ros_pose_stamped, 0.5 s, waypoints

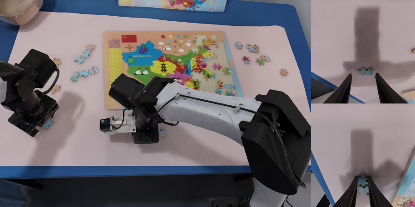R 226 -55 14, -1 3 -100, 100 1 -1, 25. L 257 219 24, -2 -1 -100, 84 -54 -1, 53. Camera 15 0 700, 41 -13 -90, -5 -99 12
right_pose: {position: {x: 0.2261, y: -0.0551, z: 0.0138}, orientation: {x: -0.704, y: -0.710, z: -0.008, w: 0.015}}
right_gripper: {position: 0.0245}
left_pose: {position: {x: 0.2574, y: 0.2188, z: 0.0244}, orientation: {x: -0.878, y: -0.478, z: 0.008, w: 0.001}}
left_gripper: {position: 0.0533}

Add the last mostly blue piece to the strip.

right_pose: {position: {x: 0.2302, y: -0.0658, z: 0.0146}, orientation: {x: -0.704, y: -0.710, z: 0.000, w: -0.014}}
right_gripper: {position: 0.0191}
left_pose: {position: {x: 0.2596, y: 0.2173, z: 0.0094}, orientation: {x: -0.878, y: -0.479, z: 0.007, w: -0.001}}
left_gripper: {position: 0.0531}
